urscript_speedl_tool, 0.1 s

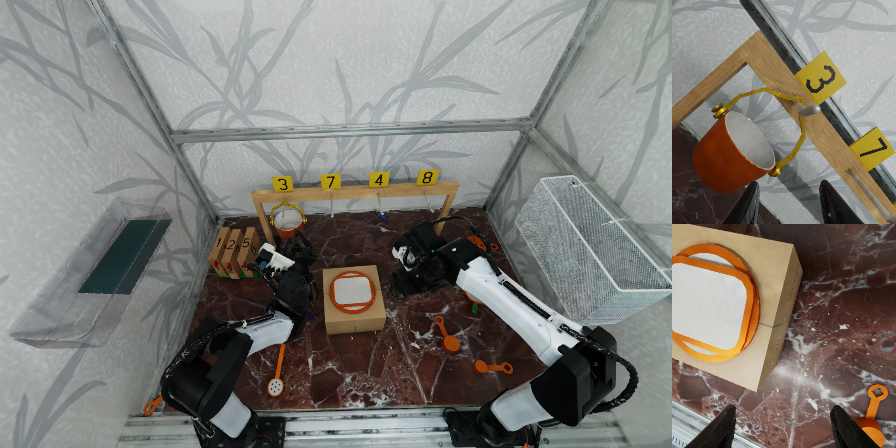R 159 691 354, -29 94 17, 92 22 32, 63. L -138 617 481, -20 -15 97, 61 -79 0, 43. Camera 869, -2 76 65, 100 3 0

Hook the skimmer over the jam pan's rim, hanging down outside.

speedl(in_tool([0.000, 0.000, 0.000, 0.00, 0.00, 0.00]), a=5) # right
rq_move(76) # right
speedl(in_tool([-0.004, -0.068, -0.106, 0.19, -0.53, 0.30]), a=5) # left
rq_move(133) # left
